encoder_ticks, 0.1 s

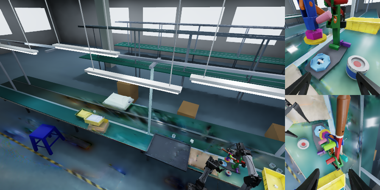R joints 10 93 113 -82 8 -66, 357 -160 319, 47 -5 -88, 84 -27 47, 55. L joints -29 114 31 70 33 10, 333 -82 86, 46 -87 -20, -89 -46 -6, 85. Camera -861 589 1754, 80 25 -54, 30 -95 0
2158,3102,3329,1117,2143,1300,55,1719,3343,2405,2847,2418,2161,85

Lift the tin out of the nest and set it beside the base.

2166,3080,3312,1139,2175,1317,56,1730,3319,2406,2815,2410,2166,86
